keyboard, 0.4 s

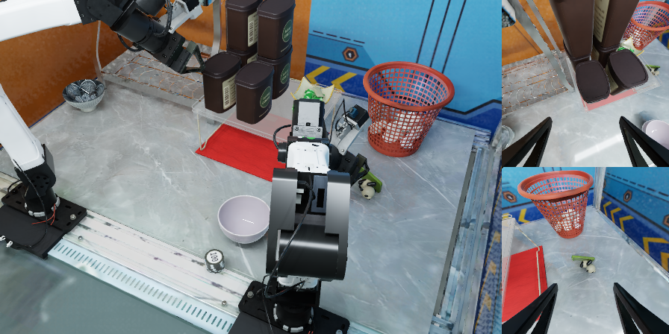R 209 660 729, 65 55 52, 62 0 -79, 77. L -138 516 902, 50 71 50, 66 5 -75, 93. Camera 807, 0 68 73, 100 0 0

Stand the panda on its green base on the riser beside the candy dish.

R> d2 f19 w7 i2 e2 l1 L> a57 f9 w15 k2 q3 j2
